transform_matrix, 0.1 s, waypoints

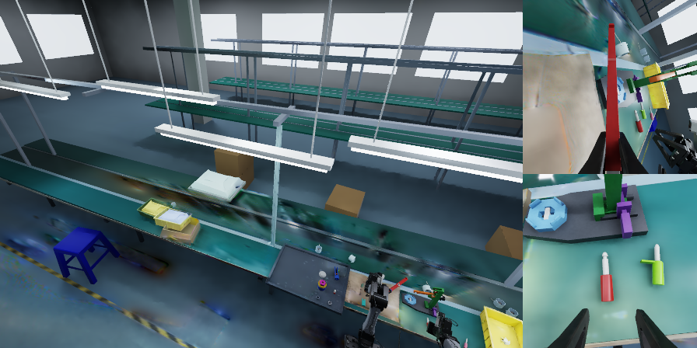R 231 -230 64, 67 -12 -73, -21 -98 -4, 49. L 395 23 93, 36 -85 -39, -32 -51 80, 12. Camera -861 589 1754, 80 25 -54, 30 -95 0
right matrix: 0.710 -0.207 0.673 0.231 -0.175 -0.978 -0.116 -0.230 0.682 -0.035 -0.731 0.064; gripper: 0.049
left matrix: 0.875 -0.322 0.362 0.395 0.163 -0.509 -0.845 0.023 0.457 0.798 -0.392 0.093; gripper: 0.012

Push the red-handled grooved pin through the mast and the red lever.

right matrix: 0.694 -0.157 0.703 0.235 -0.128 -0.987 -0.094 -0.227 0.708 -0.025 -0.705 0.059; gripper: 0.050
left matrix: 0.867 -0.329 0.375 0.395 0.169 -0.514 -0.841 0.023 0.469 0.792 -0.390 0.093; gripper: 0.000
